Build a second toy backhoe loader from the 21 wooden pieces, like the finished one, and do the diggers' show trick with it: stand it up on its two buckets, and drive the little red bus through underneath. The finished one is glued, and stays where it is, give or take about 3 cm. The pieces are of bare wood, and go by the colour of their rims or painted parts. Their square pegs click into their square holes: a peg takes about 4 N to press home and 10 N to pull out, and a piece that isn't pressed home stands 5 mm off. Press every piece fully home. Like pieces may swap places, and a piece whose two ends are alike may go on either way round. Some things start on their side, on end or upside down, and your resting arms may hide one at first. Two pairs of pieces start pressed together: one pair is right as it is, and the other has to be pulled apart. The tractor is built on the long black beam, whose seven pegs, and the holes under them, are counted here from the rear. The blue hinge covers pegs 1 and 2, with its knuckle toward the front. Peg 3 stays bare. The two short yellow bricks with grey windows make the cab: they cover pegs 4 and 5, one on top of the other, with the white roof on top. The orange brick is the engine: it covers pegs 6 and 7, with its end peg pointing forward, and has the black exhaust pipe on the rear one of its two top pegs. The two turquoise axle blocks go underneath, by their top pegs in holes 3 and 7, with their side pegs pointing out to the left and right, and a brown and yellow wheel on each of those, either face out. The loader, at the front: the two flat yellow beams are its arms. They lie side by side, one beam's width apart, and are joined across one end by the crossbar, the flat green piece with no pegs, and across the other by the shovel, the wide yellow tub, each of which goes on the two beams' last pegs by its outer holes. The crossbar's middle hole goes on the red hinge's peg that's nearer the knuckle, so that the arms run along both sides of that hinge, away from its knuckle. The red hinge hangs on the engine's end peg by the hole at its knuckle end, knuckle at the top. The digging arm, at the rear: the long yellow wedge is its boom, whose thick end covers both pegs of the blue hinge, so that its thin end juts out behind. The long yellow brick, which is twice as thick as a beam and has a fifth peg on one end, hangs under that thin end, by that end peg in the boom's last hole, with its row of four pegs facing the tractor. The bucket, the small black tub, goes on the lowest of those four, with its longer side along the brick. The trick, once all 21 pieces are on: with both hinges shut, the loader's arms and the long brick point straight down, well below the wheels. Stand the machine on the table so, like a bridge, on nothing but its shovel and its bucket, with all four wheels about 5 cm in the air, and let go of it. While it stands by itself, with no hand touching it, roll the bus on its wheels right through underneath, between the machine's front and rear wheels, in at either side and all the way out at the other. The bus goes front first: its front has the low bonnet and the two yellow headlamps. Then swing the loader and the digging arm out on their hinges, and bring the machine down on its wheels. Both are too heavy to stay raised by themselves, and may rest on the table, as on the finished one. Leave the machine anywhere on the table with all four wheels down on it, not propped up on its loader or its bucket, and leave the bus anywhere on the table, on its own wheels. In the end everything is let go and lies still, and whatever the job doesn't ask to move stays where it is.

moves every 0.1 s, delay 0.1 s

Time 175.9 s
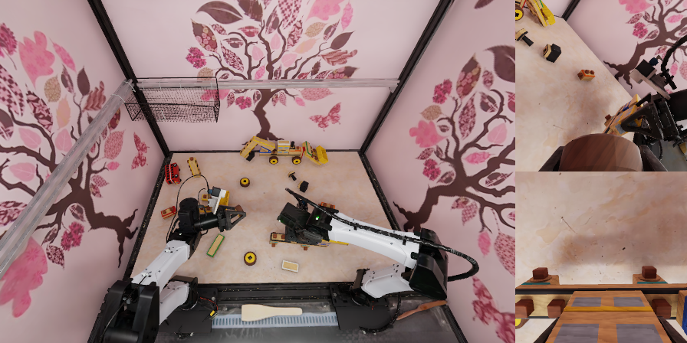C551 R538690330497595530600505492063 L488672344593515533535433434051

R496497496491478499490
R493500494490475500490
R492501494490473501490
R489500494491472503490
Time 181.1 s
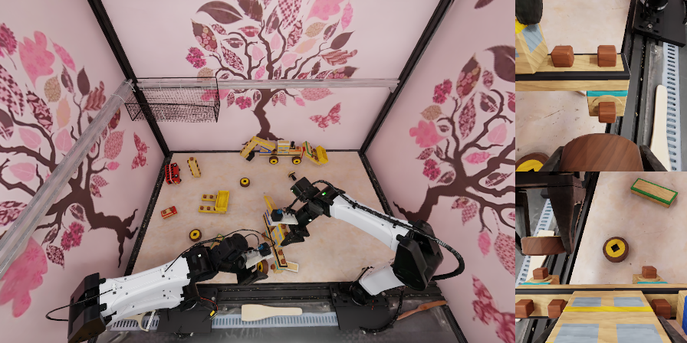C551 R521681324435571472478517596063 L507691300573568504521484404051

R500499501 L500503501
hold
hold
hold
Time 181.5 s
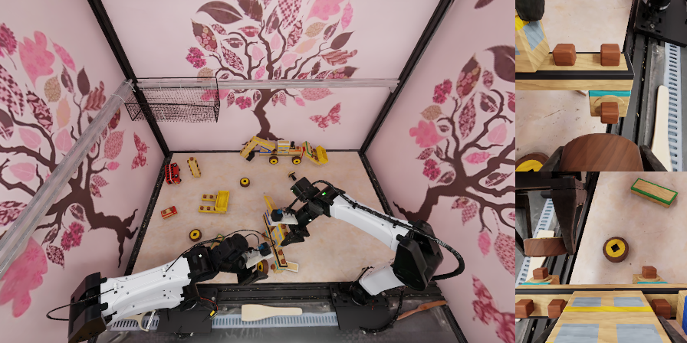C551 R521681324435571472478517596063 L507692300573568505521483404051

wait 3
L506492502501500498490
L512483504501499497490
L514480505501499496490
L516475506501499495490
L512480505501499496490
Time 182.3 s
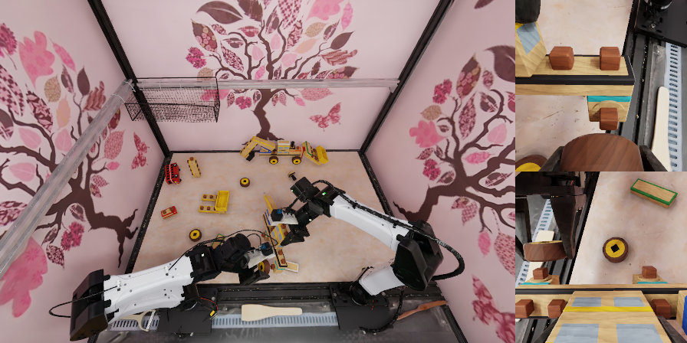C551 R521681324435571473478517596063 L509691301573568504522483404051

L508488503
L505494501501500499490
L504496501
L504497501
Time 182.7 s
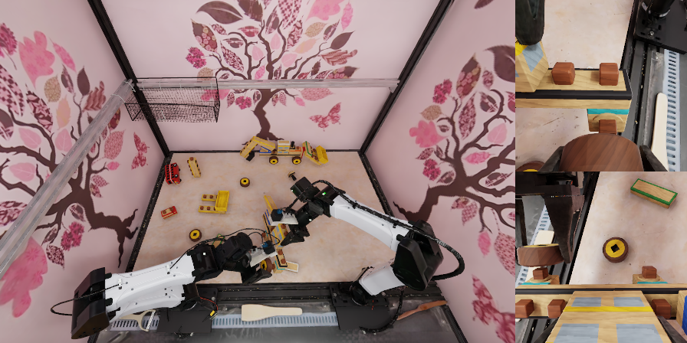C551 R521681324435571473478517596063 L510690301573568504522483404051

L504496501
L503496500500500499490
L503497500
L502497500
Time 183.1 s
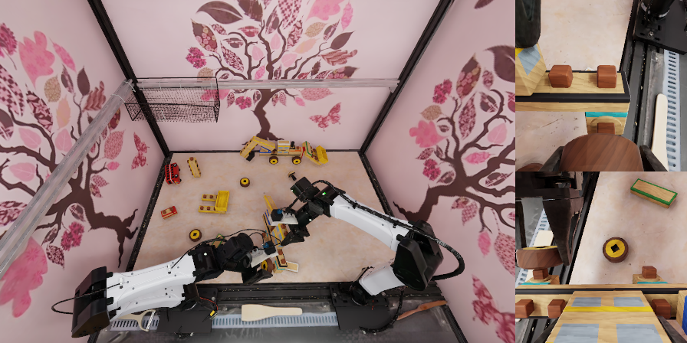C551 R521681324435571473478517596063 L511690301573568505522483404051

L502497500
L503496500
L503496500
L503496500
